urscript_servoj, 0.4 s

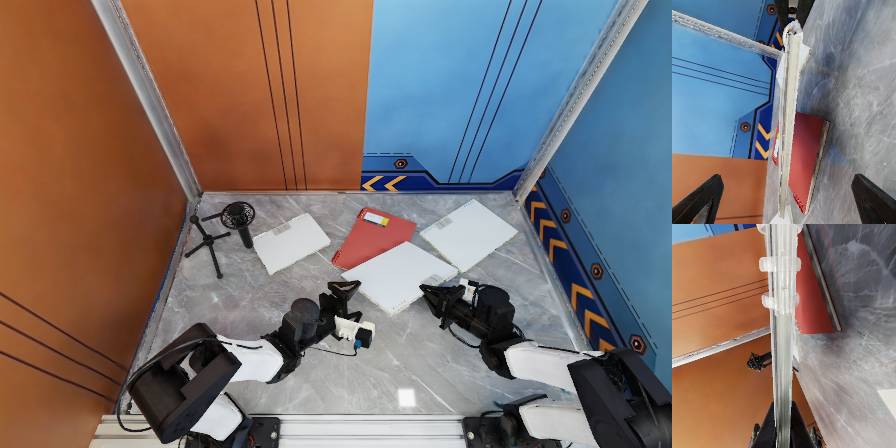R joints 16 76 13 45 -25 97, 303 -145 118, 72 63 -29, -37 0 -93, 9. L joints -42 85 19 53 8 72, 268 29 131, 62 -75 -23, -40 -5 -92, 94. Camera -111 77 890, 63 0 -77, 0 -100 0
servoj([0.2711, 1.3322, 0.2227, 0.7879, -0.4291, 1.6907]) # right
rq_move(231) # right
servoj([-0.7407, 1.4810, 0.3250, 0.9277, 0.1395, 1.2540]) # left
rq_move(1) # left

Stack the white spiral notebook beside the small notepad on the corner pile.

servoj([0.2657, 1.3079, 0.2316, 0.8392, -0.4268, 1.6669]) # right
rq_move(245) # right
servoj([-0.7366, 1.6012, 0.4258, 0.9958, 0.1503, 1.3307]) # left
